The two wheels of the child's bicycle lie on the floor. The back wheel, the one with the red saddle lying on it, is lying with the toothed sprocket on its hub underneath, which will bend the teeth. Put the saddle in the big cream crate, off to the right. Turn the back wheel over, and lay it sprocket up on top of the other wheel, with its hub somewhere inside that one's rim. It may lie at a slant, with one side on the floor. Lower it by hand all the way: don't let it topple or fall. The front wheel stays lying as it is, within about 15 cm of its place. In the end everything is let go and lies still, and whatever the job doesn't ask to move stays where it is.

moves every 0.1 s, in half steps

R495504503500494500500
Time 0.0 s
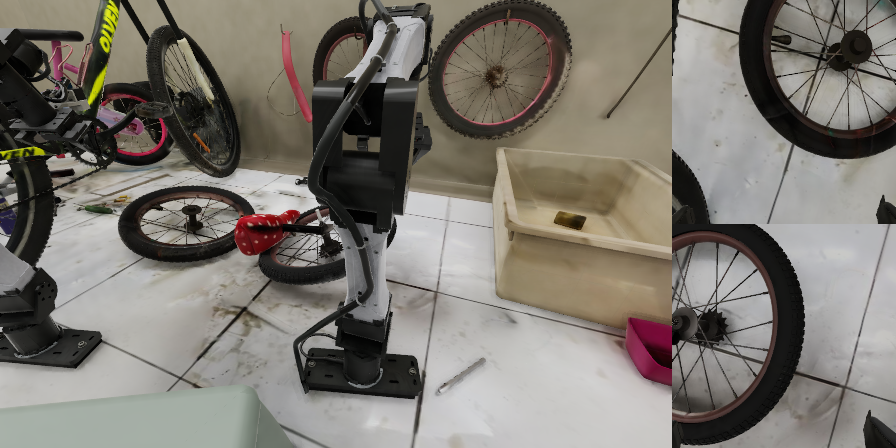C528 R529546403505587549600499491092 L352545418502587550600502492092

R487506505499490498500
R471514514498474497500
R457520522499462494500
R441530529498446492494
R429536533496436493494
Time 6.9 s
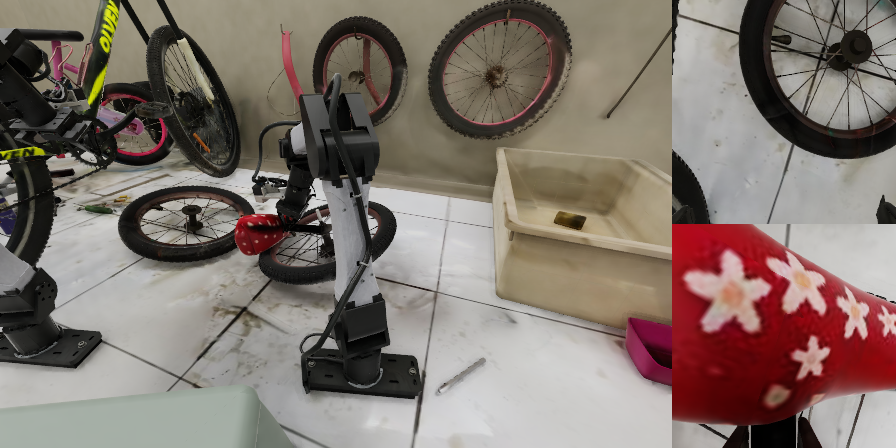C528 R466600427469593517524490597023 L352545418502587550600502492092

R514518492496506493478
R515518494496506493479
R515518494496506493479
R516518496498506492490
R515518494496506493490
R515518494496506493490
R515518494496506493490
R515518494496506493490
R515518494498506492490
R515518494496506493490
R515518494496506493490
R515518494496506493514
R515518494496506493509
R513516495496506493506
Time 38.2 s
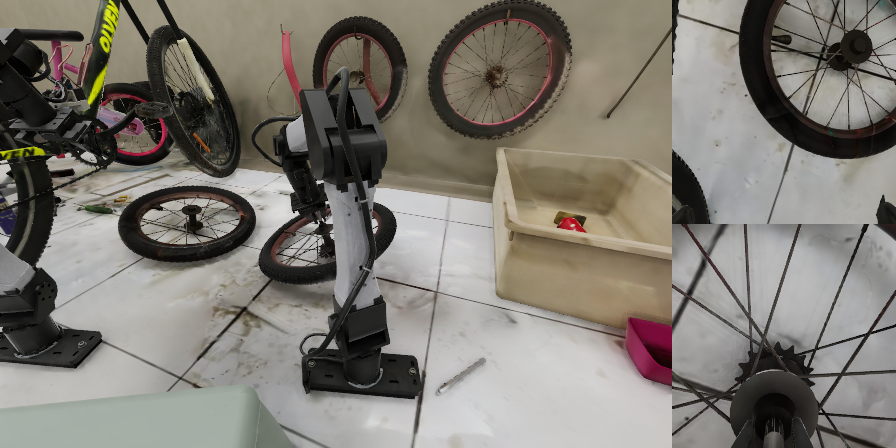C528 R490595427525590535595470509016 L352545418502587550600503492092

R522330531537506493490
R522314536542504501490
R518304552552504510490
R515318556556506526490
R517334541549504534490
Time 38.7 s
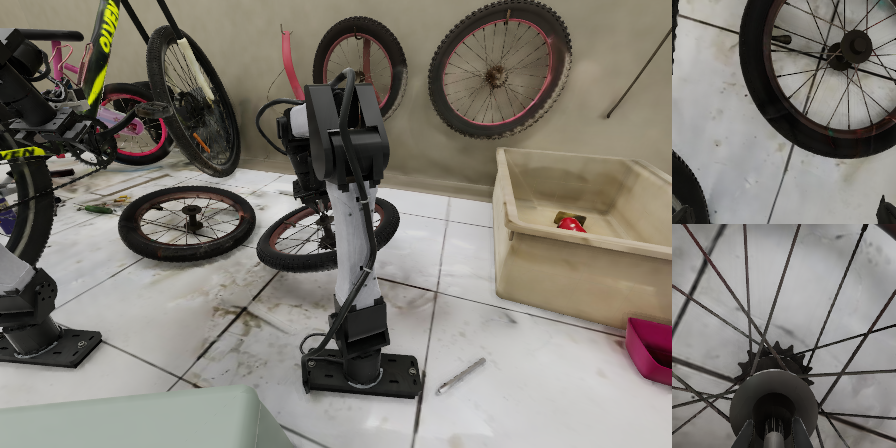C528 R491587427520592532597476508016 L352545418502587550600503492092

R517346530546502541490 L505502502500500496500
R510350526545500546490 L513504502500500491500
R502348524546498548490 L528508505498502480500
R495348519546494552490 L542514506496502468500
R486352515545492555490 L558520509494502457500
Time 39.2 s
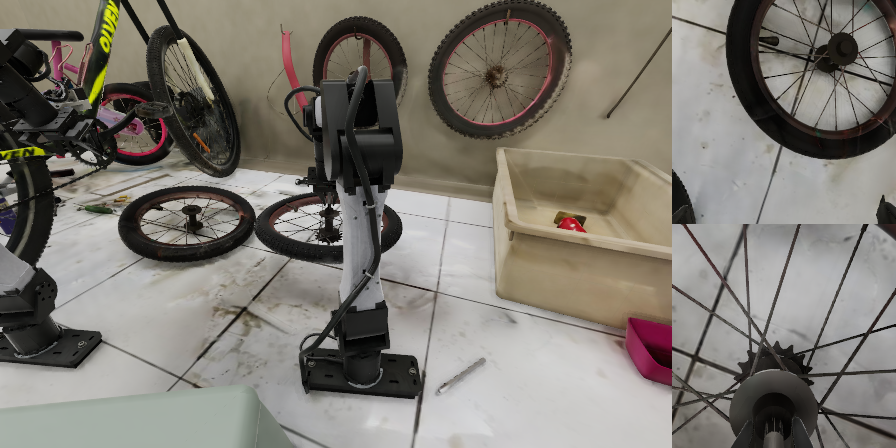C528 R496582428498594534600501502016 L355545418509586550599495491092

R478354510544490558490 L570524511492502449500
R468358504541488560490 L577526514490504446500
R460360498538486563490 L580524512490504441500
R449360495540486567490 L582524511490504441500
R438356492541484569490 L585520507489504440500
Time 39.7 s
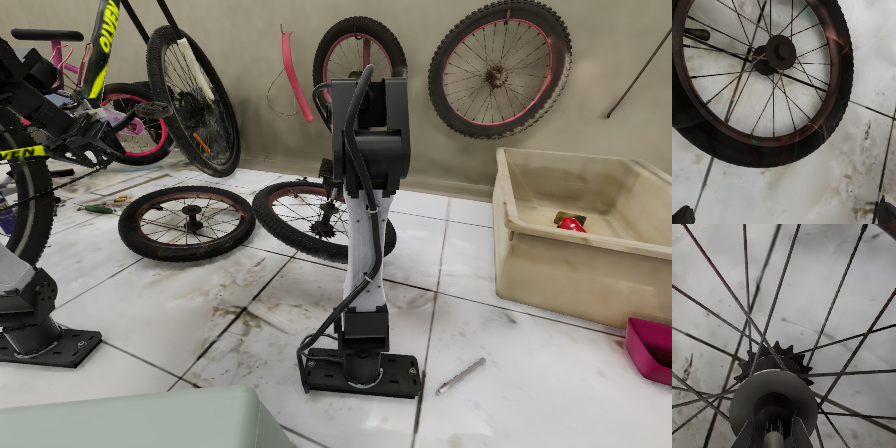C528 R497579428475590536596527499016 L367550421535582546593465491092

R429346488541484573490 L585518500489504440500
R421338483541482576490 L584516494490504441500
R416328478540482579490 L581514484489504444500
R413320471539482581490 L579508473490504446500
R408312467538480584490 L576506468493504447500
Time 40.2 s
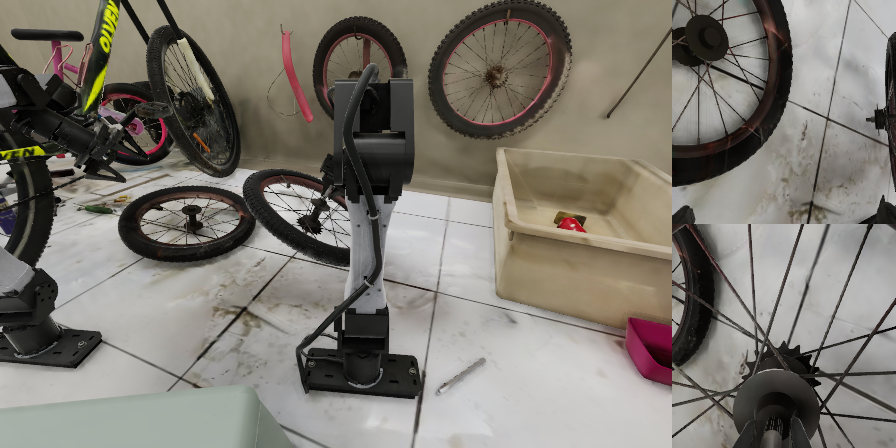C528 R493575426453579539585552498015 L380556422559569542578438492092

R407306461537478585490 L577506465491504448500
R403306454535476586490 L576508464489504449500
R402306445536474588490 L573510463487506448500
R400308437533472591490 L571512462483504450500
R399308428529470592490 L570514461480506449500
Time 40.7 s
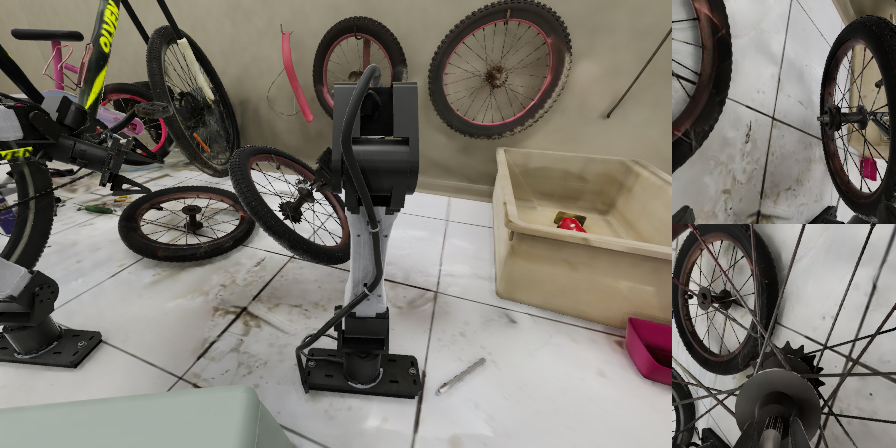C528 R485568424435561545567574498015 L393560419577549542557419489092

R401318423527468593490 L569514459480506449500
R405328418525468592490 L566516458477506451500
R411346417521468589490 L563520457474506450500
R415362415515468588490 L561522458471506452500
R428378421511470581490 L559528457467506454500
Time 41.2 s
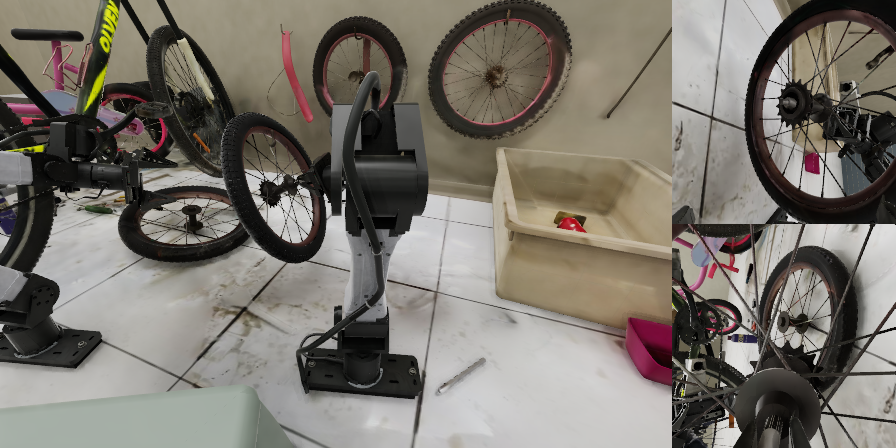C528 R477564424421524557534594506015 L406563415589523538530406486092

R444394430507474574490 L558530460465506455500
R460410442504476560490 L556534466466504460500
R473424460505480550490 L552542475463502463500
R478446478505484534490 L552556494464498472500
R484466488503488521490 L551562508466496480500
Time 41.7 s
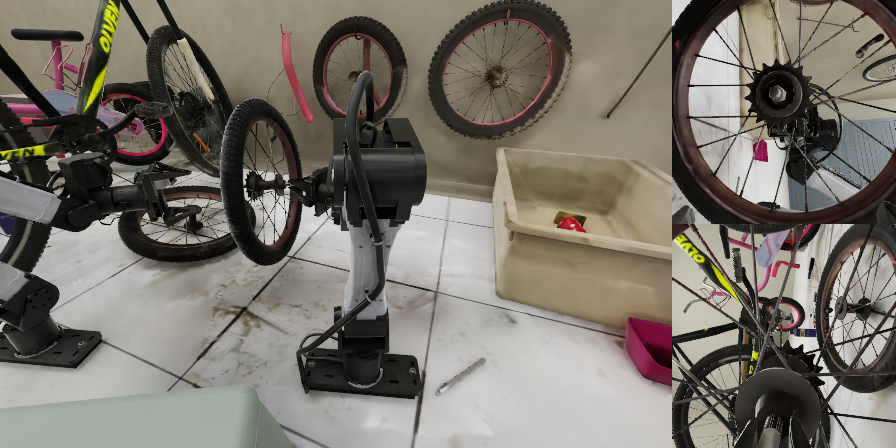C528 R473566418416500554504600505015 L419566409595501530504401490092

R489482493502492512490 L552562519472494491500
R490486494508492509490 L553558525477492497500
R490486494512494505490 L552542526486492499500
R489492497511494503490 L550526531493492499500
R489502497505494502490 L547504533499492498500
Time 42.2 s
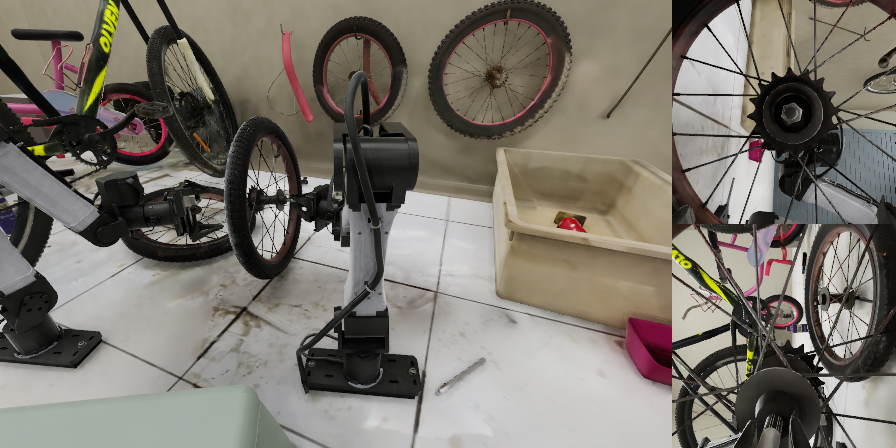C528 R473574417415501553501600498015 L430577411595503530503400502092

R489512497498494501490 L544492533501492497500
R487510498496494500490 L533490525501494497500
R486510496496494500490 L524490521503494498500
R486510496496494500490 L513492515
R486510496496494500490 L509492511
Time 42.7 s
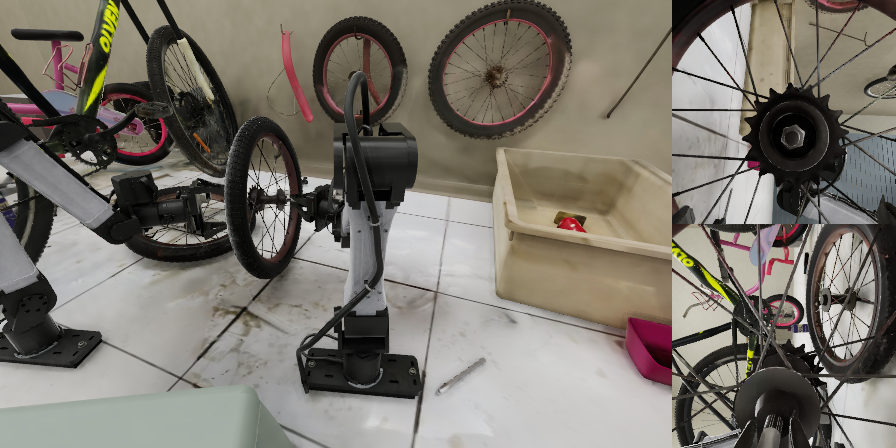C528 R473574417415500553501600500014 L436577415595503532503400502092

R486510496496494500490 L505492509
R486508496496494500490 L505492509
R486510496496494500490 L503494505
R486508496496494500490 L503496505
R486510496496494500490 L505496504
R486508496496494500490 L504496502
R486510496496494500490 L504494502
R486508496496494500490 L502494503
R486510496496494500490 L502494503
R486510496496494500490 L502494503
R486510496496494500490 L502494503
R486510496496494500490 L502494503
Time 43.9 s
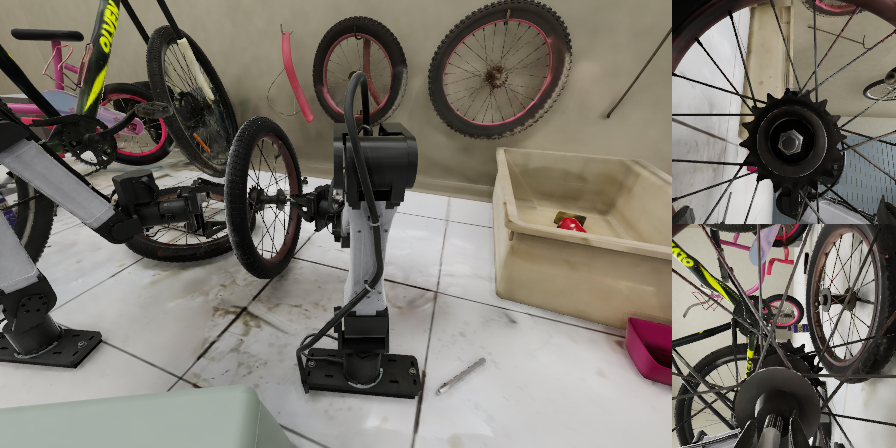C528 R473574417415500553501600500014 L436577415594502533502400501092

R486510496496494500490 L502496503
R486510496496494500490
R486508496496494500490
R486510496496494500490
R486510496496494500490 L506500503499502498500
R486510496496494500490 L513500506500504496500
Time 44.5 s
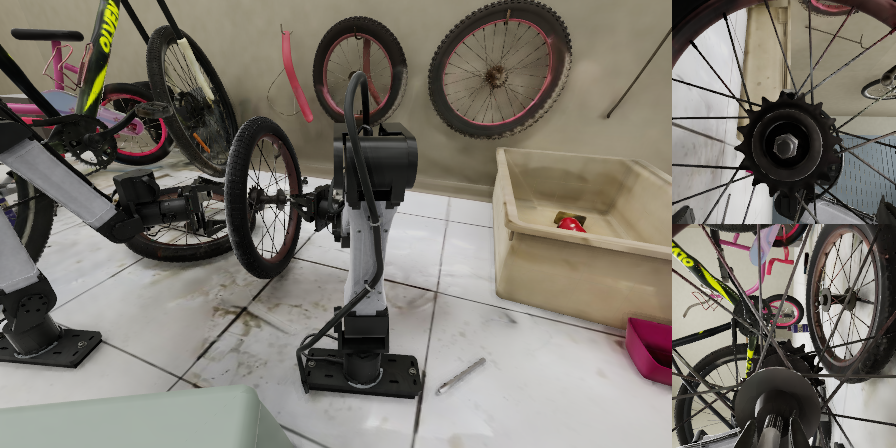C528 R473574417415500553501600500014 L436576416594502533502400500092

R486510496496494500490 L520500511498508492500
R486510496496494500490 L528504512495512491500
R486510496496494500490 L531506510493514492500
R486510496496494500490 L532504505492518491500
R486510496496494500490 L532502500493516492500
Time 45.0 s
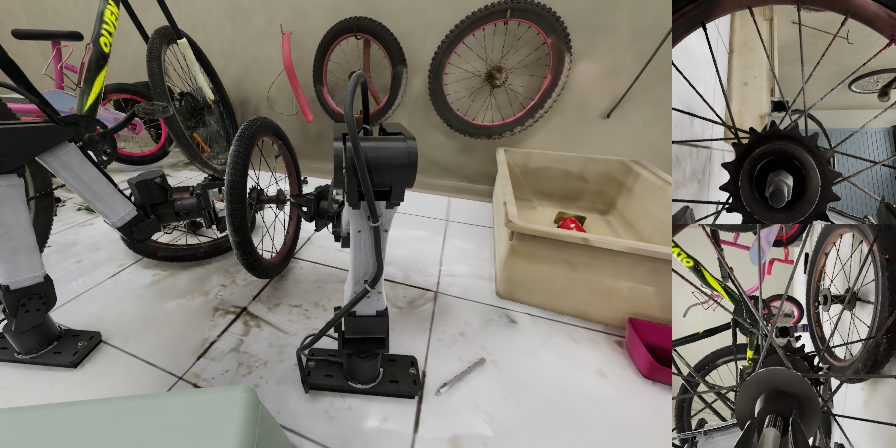C528 R473574417415500553501600500014 L441576421595495530495400498092

R486510496496494500490 L533504497493514495500
R486510496496494500490 L531504494495510498500
R486510496496494500490 L528502496496508500500
R486510496496494500490 L519502496496506500500
R486510496496494500490 L516504500496504500500
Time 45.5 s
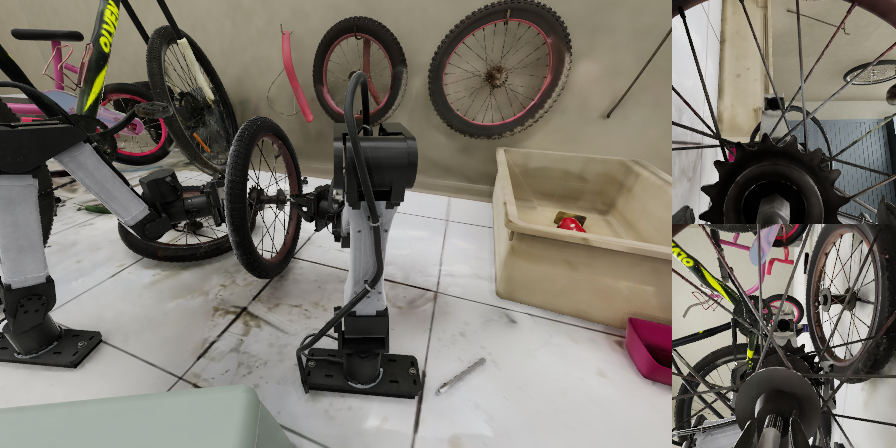C528 R473574417415500553501600500014 L447575422596492525492400499092

R486510496496494500490 L516508500494502501500
R486510496496494500490 L521508500494502501500
R486510496496494500490 L522508499495504503500
R485510495497492499490 L524508498495504503500
R483510491499490498490 L527510494495504503500
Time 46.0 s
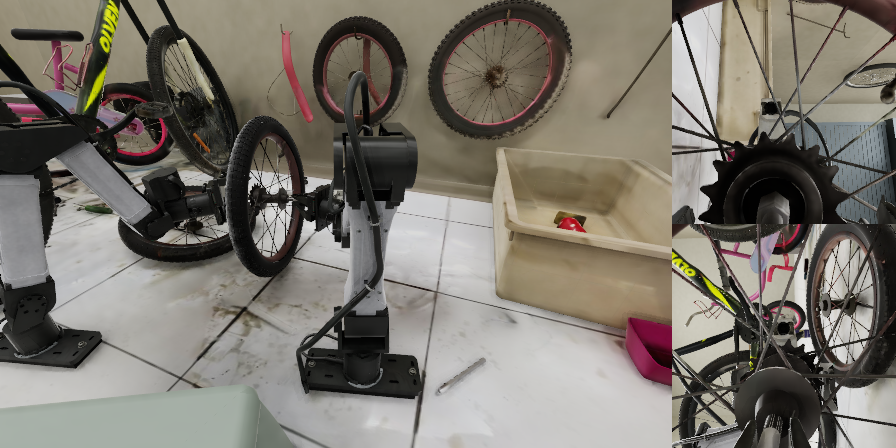C528 R474574419417500556499600498014 L448574423596492527492400499092

R482508489501490497490 L525510491497506502500
R481508488502488496490 L524510489497506502500
R479508487502486496490 L523510487497506502500
R478508485504486495490 L522512485497506502500
R478508485504486495490 L522512485497506502460
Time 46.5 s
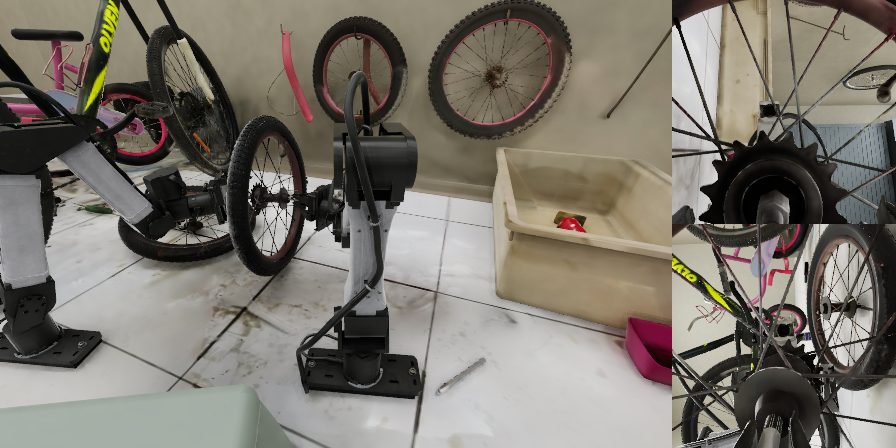C528 R474574419418500557498600496014 L448575424596493527493400500082

R478508485504486495490 L522512485495508503460
R478508485504486495490 L520494482499508498460
R478508485504486495490 L519492480499508498460
R478508485504486495490 L519498480495508498460
R478508485504486495490 L519498480495508498460
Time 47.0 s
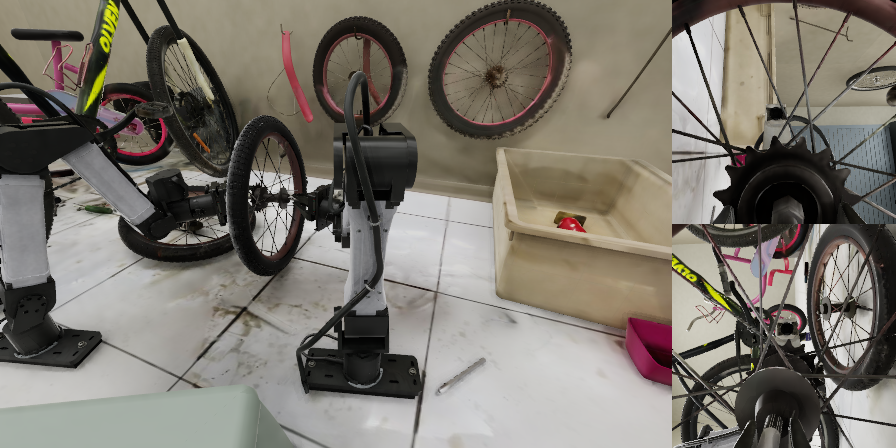C528 R474574419418500557498600497014 L449576425596493528493400499051

R477508483504486495490 L519498480495508498460
R477508483504486495490 L518498478495508498490
R478508485504486495490 L518498478495508498490
R478508485504486495490 L518500478496508500490
R478508485504486495490 L518500478496508500490
R478508485504486495490 L518498478495508498490
R478508485504486495490 L518498478495508498490
R478508485504486495490 L518500478495508498490
R477508483504486495490 L518500478496508500490
R477508483504486495490 L511500480496508500540
R478508485502486496490 L505500481495508498540
R478508485504486495490 L501504481494508501534
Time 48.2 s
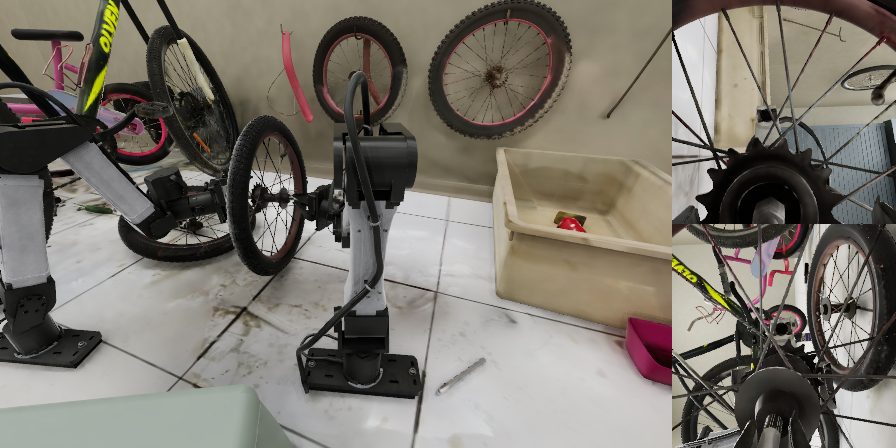C528 R475574419418500557498600497014 L449573425595491528491400497089

R477508483504484495490 L496518481490510503505
R477508483504484495490 L492520482491510505500
R477508483502486496490 L490518483491510505500
R478508485502486496490 L492518482491508505500
R478508485502486496490 L494518481493508504500
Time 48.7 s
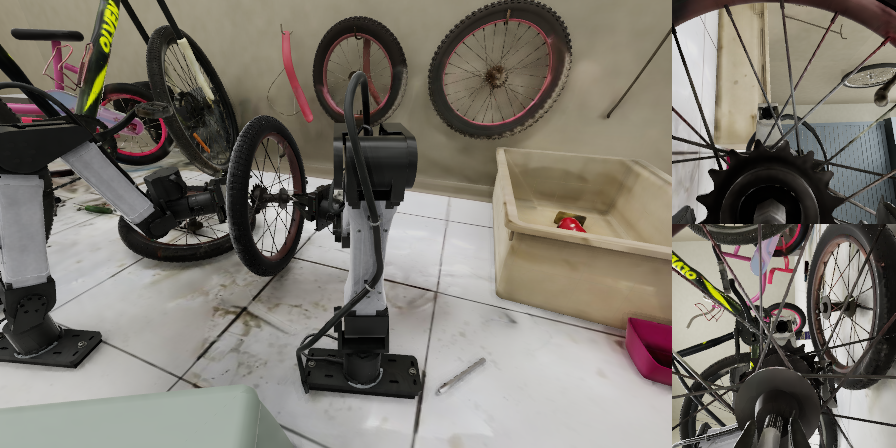C528 R474574419417500556499600498014 L448574425596491527491400498091

R479508487502486496490 L495518482493508504500
R479508487501488497490 L495518482491506505500
R479508487501488497490 L495518482491506505500
R479508487501488497490 L495518482493506504500
R479510487501488497490 L493518483493506504500
R479508487501488497490 L493518483491506505500
R479508487501488497490 L496518484491506505500
R479508487501488497490 L495516482493506504500
R480508486501488497490 L496516484492506502500
R481508488501488497490 L496516484493506504500
R481508488501488497490 L494518485491506505500
R481508488501488497490 L494516485493506504500
R481508488501488497490 L494516485493506504500
R481508488501488497490 L496516484493506504500
